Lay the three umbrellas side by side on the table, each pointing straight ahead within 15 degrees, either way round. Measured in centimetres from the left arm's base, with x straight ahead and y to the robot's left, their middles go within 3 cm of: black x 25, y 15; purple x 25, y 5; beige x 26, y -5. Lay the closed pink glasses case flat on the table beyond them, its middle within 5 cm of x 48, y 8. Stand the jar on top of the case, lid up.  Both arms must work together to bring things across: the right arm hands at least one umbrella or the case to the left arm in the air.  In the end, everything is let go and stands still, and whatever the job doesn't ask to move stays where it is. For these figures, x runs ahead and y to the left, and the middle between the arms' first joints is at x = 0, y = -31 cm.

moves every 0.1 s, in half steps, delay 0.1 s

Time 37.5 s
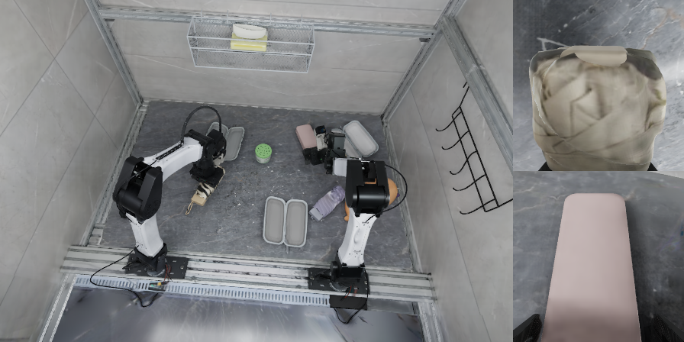C559 R567743421480566572597501526093 L461733373499600497591500458050

L430492489506464499490
L428496488506462499490
L440496487504468500490
L437512488504468500490
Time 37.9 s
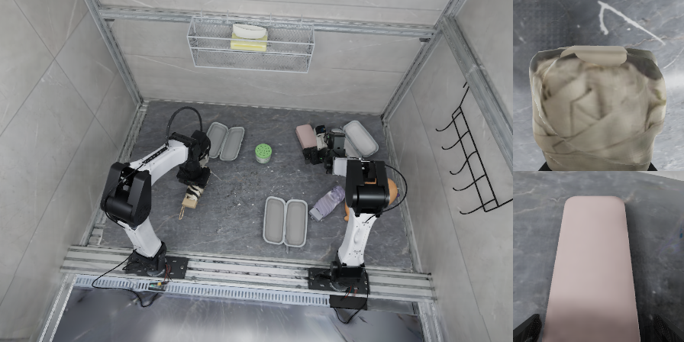C559 R567743421480566573597501526093 L449733371499600497597500476050

L437526488505472502490
L449526487505478502490
L464536495507486501490
L484548503509494500490
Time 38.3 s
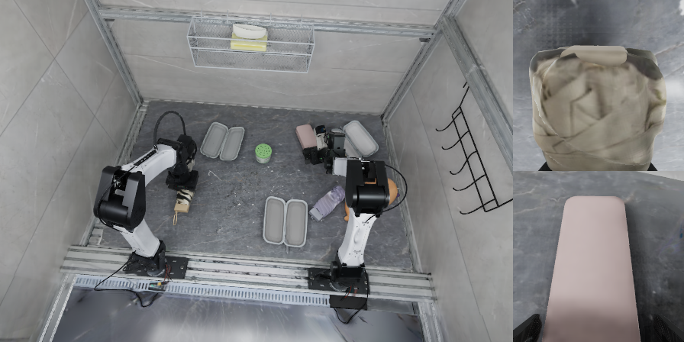C559 R567743421480566573597501526093 L440737369499600495599500489050

L491552504509498500490
L495550504507498501490
L495534507505498502490
L494522505
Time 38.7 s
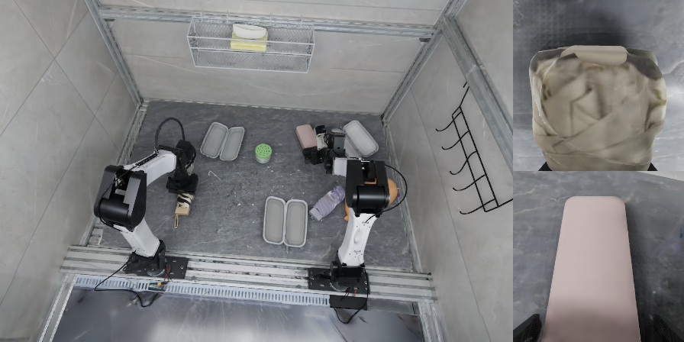C559 R567743421480566573597501526093 L440743369500600498600500490050

L494512501
L492510497
L492510493
L492508493
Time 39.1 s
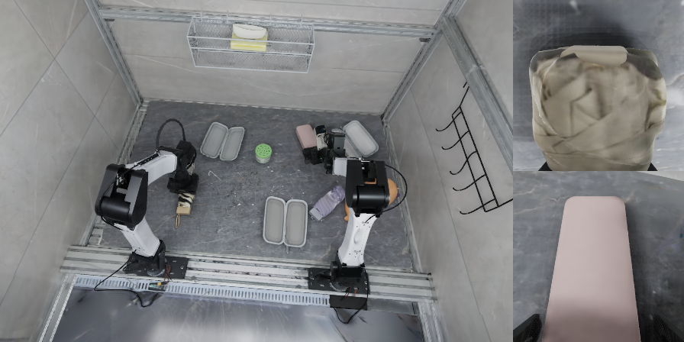C559 R567743421480566573597501526093 L440745370501600500600499490050

L493506495
L495502498
R500498500500500500460 L495502498501500502532
R500498500500500500460 L495500498501500502532
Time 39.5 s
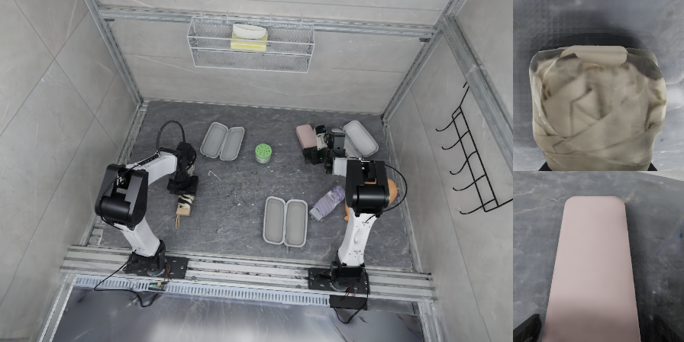C559 R567743421480566573597500526084 L440746369501600500600499491051

R500500500500500500460 L495500498501500502527
R500500500500500500460 L496500497
R500500500500500500460
R500500500500500500460
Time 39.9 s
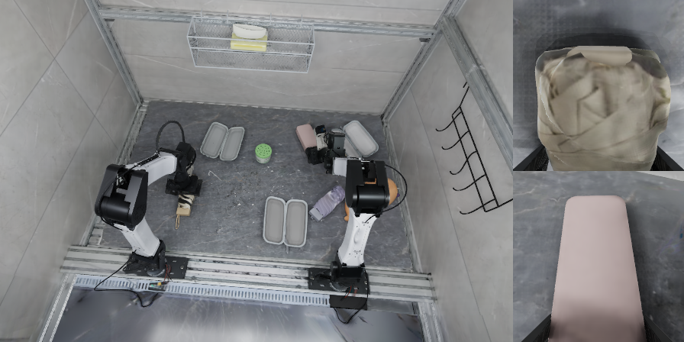C559 R567743421480566573597500526068 L440746369500600500600500491080

R500486500 L499474498
R500472500 L499448498
R500452500 L499410498500500500513
R500432500 L503378505502500499513
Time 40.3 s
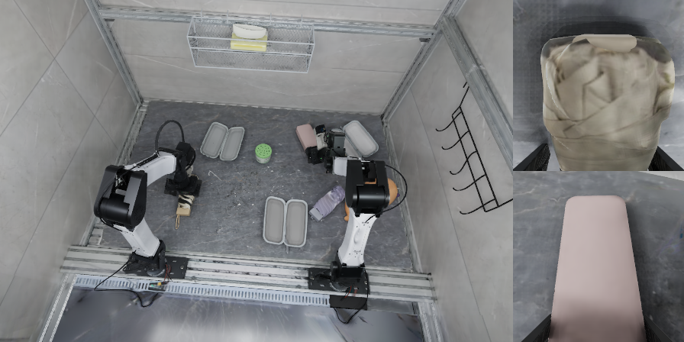C559 R567742421480567572597501526068 L439743368499600499600501491083

R501414502 L504372503501500497508
R500408504507500501490 L501380493
R501432502 L499424480491500500500
R500462500 L498458479491500500500
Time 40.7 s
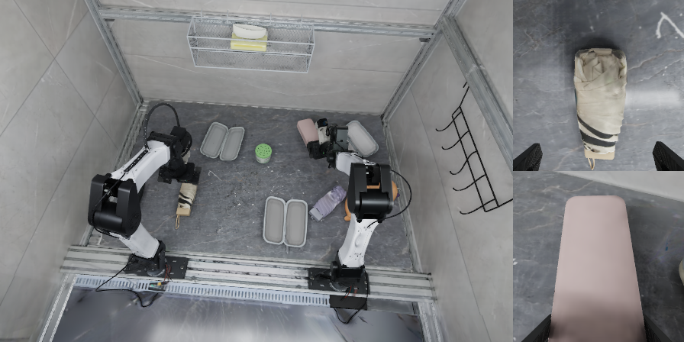C559 R567732421480566572597501526068 L439725372500600503600500491093

R501484497 L499482480491500500500
R502488499 L502486490
R501486502 L505486497
R500484504 L505486502
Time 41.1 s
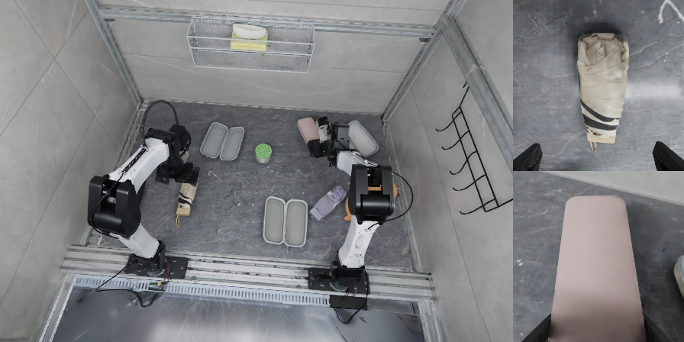C559 R567731420480567572597501526068 L439723369499600499600501491093

R500482504 L506488504
R500482504 L506492504
R500484504 L505496502
R500488504 L504498500
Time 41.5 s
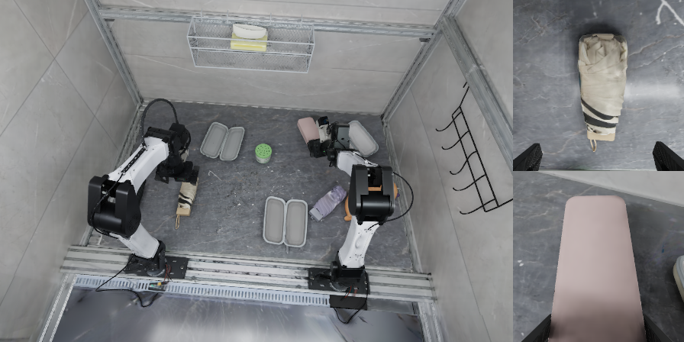C559 R567730420480566572597501526068 L439722369499600499600501491093

R502494504
R502496504
R499496503
R499496503
R499498503
R501498502
R501498502
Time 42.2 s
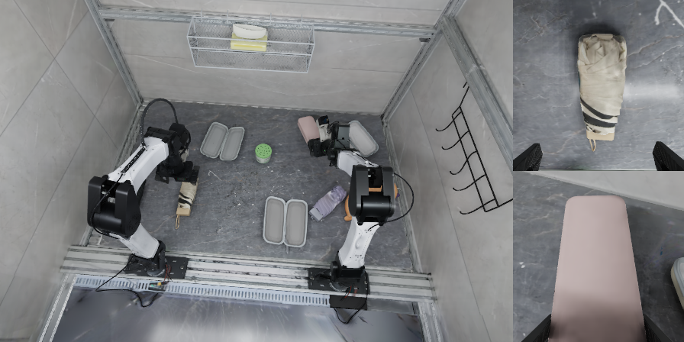C559 R567729421480566572596501526068 L439721369499600499600501492093

hold
hold
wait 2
R478492482499494498490 L517496503502488499500
R456482464499488498490 L534492506503476496500
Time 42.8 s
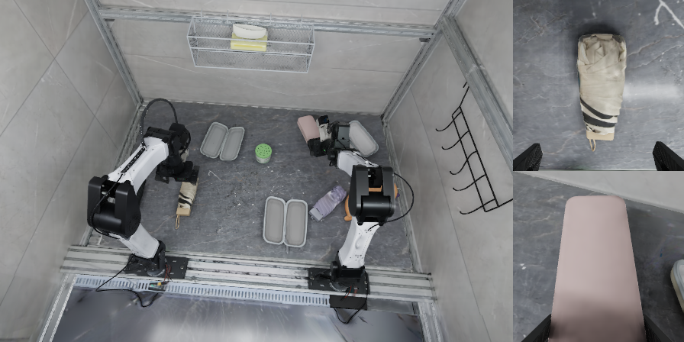C559 R566728421479565573596501527068 L439721369499600499600501492093

R452480456497488499490 L537492507503474496500
R438492446496484500490 L534488506503470496500
R433510439490482498490 L529486504498466496500
R427522431486480498490 L530482503498464496500
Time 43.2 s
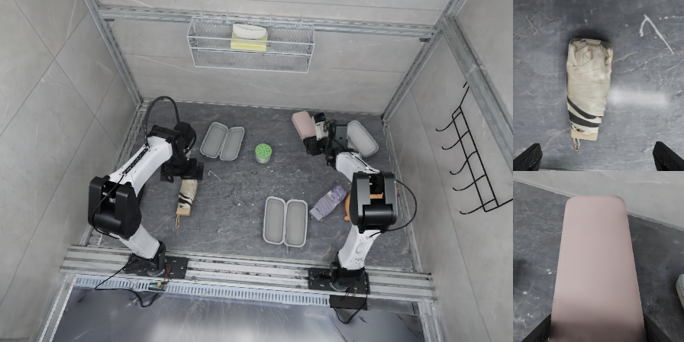C559 R559720417475561575595499532068 L444719370501600502600498503093

R441526442486484498490 L523488502496472497500
R441522446488484497490 L521492497495472498500
R438524446489486496490 L522492496493472499500
R424526439488482497490 L526488499494468501500
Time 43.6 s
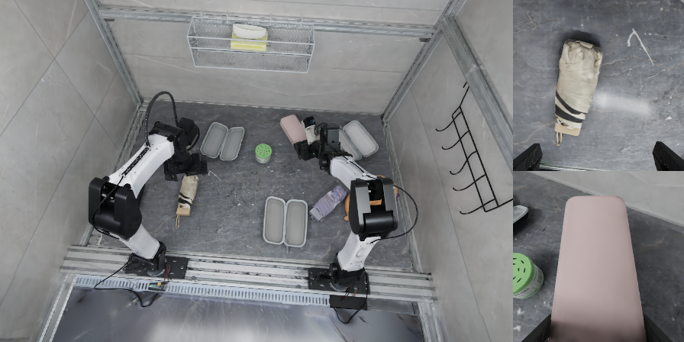C559 R549718411468561572591500541068 L448715371504600505598495518093

R442528448488486497490 L521494498494474501500
R447526450489488496490 L519498498492472502500
R447528446488488494490 L518496496492470502500
R432528437488486494490 L524490499493468499500
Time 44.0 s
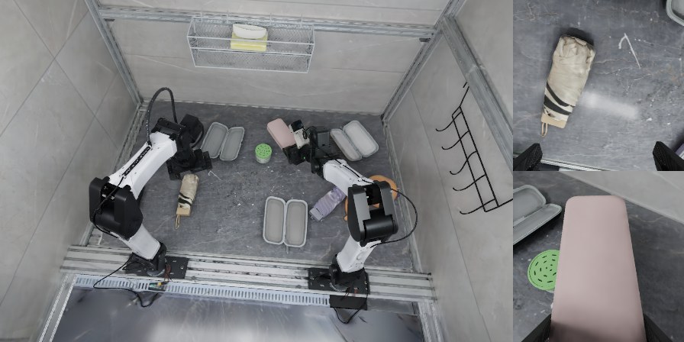C559 R537717406461561569587500549068 L452711372505600507595493530093

R446526448488490494490 L520496499494476501500
R454528447488492494490 L519498498492474502500
R456530441487492495490 L521498498492472502500
R447530432487490495490 L524492499492468502500
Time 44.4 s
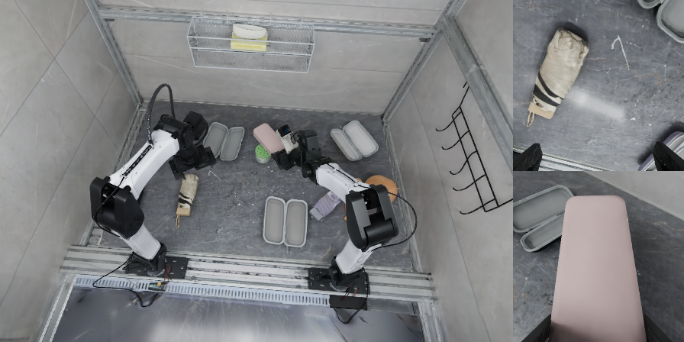C559 R527716400455561566582499557068 L456707372507599508591490541093

R456530441487490495490 L518496500494474501500
R460530440488492494490 L517496498492472502500
R461530437488492493490 L519496498492472502500
R451532426488488493490 L525492501494468501500
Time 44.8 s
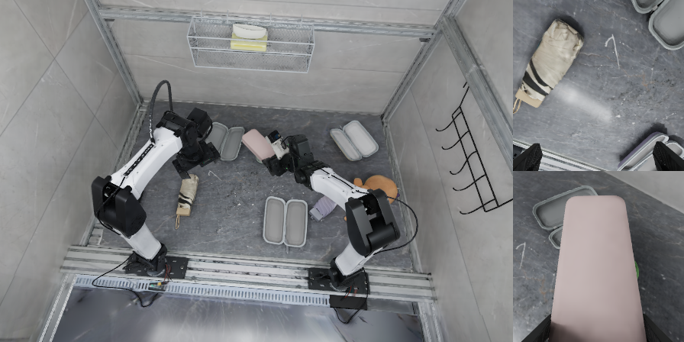C559 R517715392450561561577499564068 L460703373509599509584488553093

R461530439488492494490 L518498500493474503500
R468530438488492493490 L518500500493472503500
R469532435488492493490 L518498500493472503500
R458530423489490492490 L522494500493468503500
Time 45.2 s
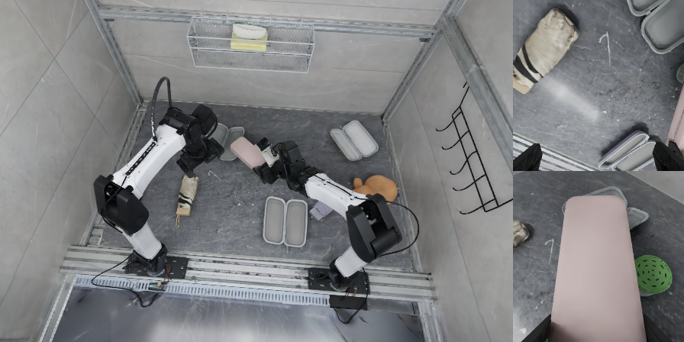C559 R508713383445561557571499570068 L464699373510599511576485564093

R470532434489492492490 L514500502494474505500
R475534434489492492490 L514500502494472505500
R481534438489494492490 L512502503494472505500
R478534433488492490490 L515498504494472505500
